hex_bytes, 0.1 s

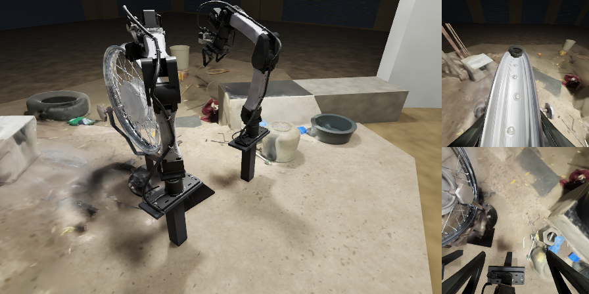R -46 347 1316, -38 88 28, 59 0 81, 92. L -347 262 1107, -64 37 67, 72 -2 70, 58. Camera 904, 0 53 84, 100 0 0

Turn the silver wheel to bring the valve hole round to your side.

8008008008008008000007FE7F77F88117FF8080F8
